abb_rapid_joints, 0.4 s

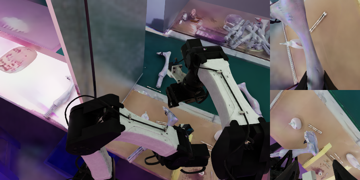R joints 35 111 110 -80 -8 -12, 314 58 185, 5 20 -98, 74 -67 -11, 65. L joints -58 86 45 -58 -43 -34, 203 86 75, 52 46 -72, -27 -72 -65, 26. Camera -161 -20 809, 56 29 -77, 46 -89 0
T_ROB_R: MoveAbsJ [34.8,111.2,110.4,-80.3,-7.9,-11.9], vmax, fine, tool0;
T_ROB_R: g_MoveTo 65.4;
T_ROB_L: MoveAbsJ [-57.6,85.5,45.3,-58.4,-42.9,-33.7], vmax, fine, tool0;
T_ROB_L: g_MoveTo 25.6;

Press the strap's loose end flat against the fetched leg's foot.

T_ROB_R: MoveAbsJ [34.8,111.9,110.0,-80.3,-6.4,-10.6], vmax, fine, tool0;
T_ROB_R: g_MoveTo 66.3;
T_ROB_L: MoveAbsJ [-57.6,86.1,46.2,-58.0,-46.4,-34.9], vmax, fine, tool0;
T_ROB_L: g_MoveTo 0.0;
